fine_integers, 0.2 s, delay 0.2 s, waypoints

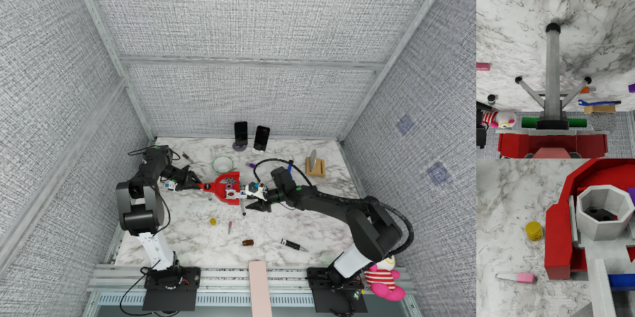R 263 21 117, 1 85 -53, 100 -4 -4, 38. L 333 235 134, 0 -70 -71, 100 -2 1, 20. Camera -100 82 882, 62 -2 -79, 0 -100 2
26288,2067,11686,-16461,-15580,-8770,3829,33256,23500,13435,17808,17442,-7204,1996

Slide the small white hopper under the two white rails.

26729,2704,13399,-15987,-15540,-9382,3854,33260,23585,13346,17834,17385,-7249,0
